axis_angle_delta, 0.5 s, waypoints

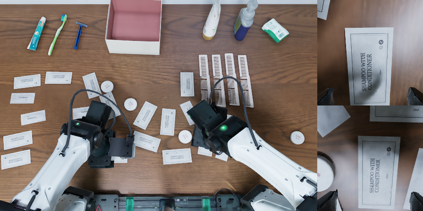R 204 -129 59, 18 -3 -98, -20 -98 0, 62. L 159 183 47, -3 -14 -99, -100 -1 3, 61. Camera 30 35 891, 32 -1 -95, 0 -100 1

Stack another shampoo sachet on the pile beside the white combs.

right rotation: 0.27 -0.94 -0.23 0.1; gripper: 6.2
left position: -0.1 -0.3 -3.5; rotation: -0.57 -0.81 -0.15 2.0; gripper: 6.2
